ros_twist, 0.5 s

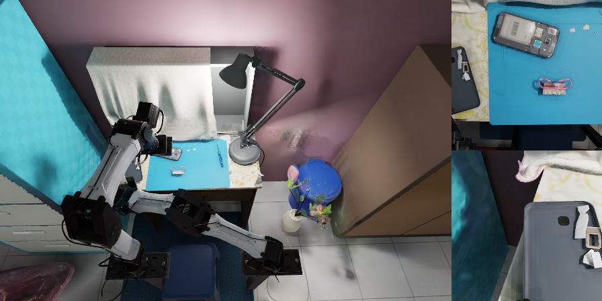R 331 337 26, 81 24 -53, 27 -96 -2, 1. L 346 171 214, 38 0 -93, 1 -100 0, 85. Camera -168 -46 977, 55 -3 -83, -3 -100 2

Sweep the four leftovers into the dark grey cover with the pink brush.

right_twist: {linear: {x: -0.002, y: -0.005, z: -0.027}, angular: {x: -0.03, y: 0.02, z: 0.00}}
right_gripper: {position: 0.000}
left_twist: {linear: {x: 0.000, y: 0.000, z: 0.000}, angular: {x: 0.00, y: 0.00, z: 0.00}}
left_gripper: {position: 0.086}
